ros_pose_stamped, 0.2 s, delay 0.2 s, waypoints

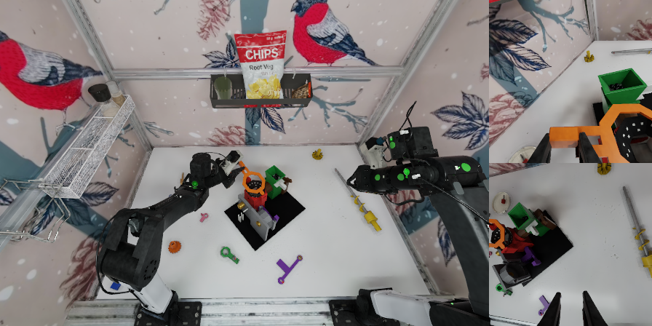R 290 -261 305, 50 21 -84, -1 -97 -25, 22. L 450 81 194, 64 -72 -27, -77 -57 -28, 26. Camera -51 62 798, 65 0 -76, -1 -100 -1
right_pose: {position: {x: 0.2898, y: -0.2607, z: 0.3052}, orientation: {x: -0.959, y: 0.037, z: -0.256, w: 0.118}}
right_gripper: {position: 0.0222}
left_pose: {position: {x: 0.4503, y: 0.0812, z: 0.1943}, orientation: {x: 0.671, y: -0.431, z: 0.580, w: 0.166}}
left_gripper: {position: 0.0257}

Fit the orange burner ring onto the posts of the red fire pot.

right_pose: {position: {x: 0.2893, y: -0.2604, z: 0.3054}, orientation: {x: -0.959, y: 0.036, z: -0.257, w: 0.118}}
right_gripper: {position: 0.0226}
left_pose: {position: {x: 0.4443, y: 0.0773, z: 0.1883}, orientation: {x: 0.672, y: -0.431, z: 0.578, w: 0.166}}
left_gripper: {position: 0.0000}
